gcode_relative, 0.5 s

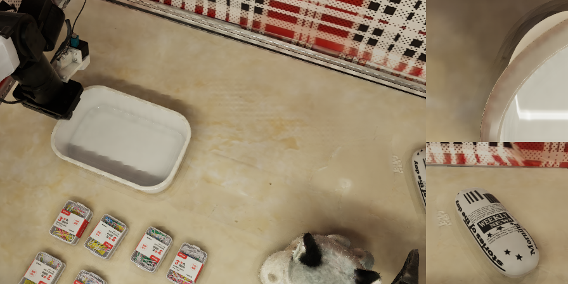R 378 -303 110, 98 -4 -22, -3 -100 5, 90. L 427 393 71, 3 0 -100, -2 -100 0, 6. Camera 169 -13 787, 38 16 -91, 36 -93 -1

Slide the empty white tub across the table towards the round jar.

T2 G91 G1 X-3.6 Y-51.5 Z0.6 A-0.2 B0.4 C0.5 S0.0
